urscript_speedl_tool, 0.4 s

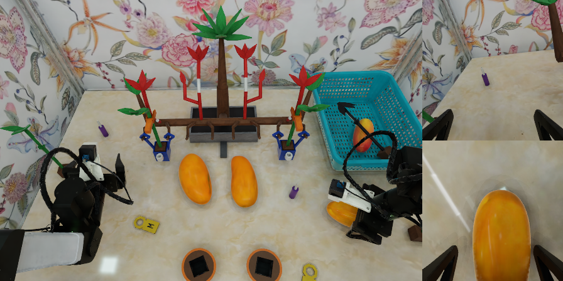R 327 677 240, -22 97 12, 49 1 87, 83. L -329 585 382, -15 16 97, 97 21 12, 93. Camera 710, -4 80 59, 100 5 0

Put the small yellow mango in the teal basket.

speedl(in_tool([0.000, 0.000, 0.000, 0.00, 0.00, 0.00]), a=5) # right
rq_move(24) # right
speedl(in_tool([0.000, 0.000, 0.000, 0.00, 0.00, 0.00]), a=5) # left
rq_move(0) # left
